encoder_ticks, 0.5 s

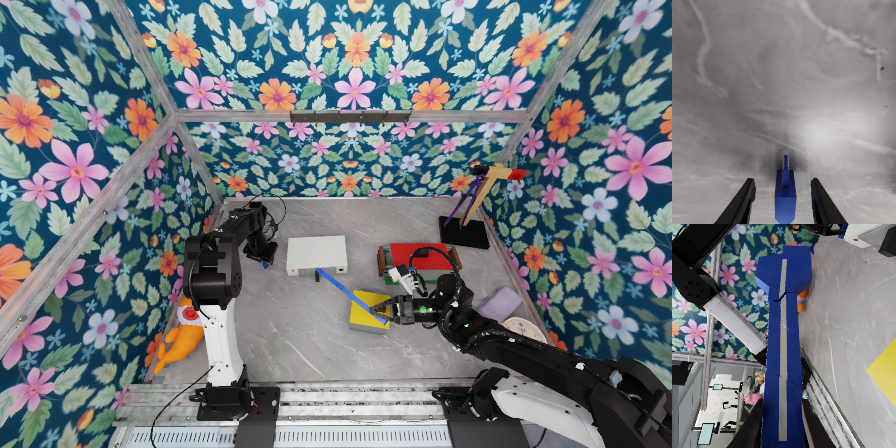R joints 32 66 19 32 -53 59, 180 -36 186, 7 98 -17, 29 -19 -94, 25. L joints 2 126 95 -57 1 17, 422 319 22, 1 0 -100, -26 -96 0, 42. Camera -44 63 804, 63 0 -77, 0 -100 0
2413,2796,2266,2408,1447,2718,25,2065,3484,3131,1395,2061,2242,42

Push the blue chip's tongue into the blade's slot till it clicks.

2413,2796,2266,2408,1447,2718,0,2061,3487,3117,1397,2055,2244,42
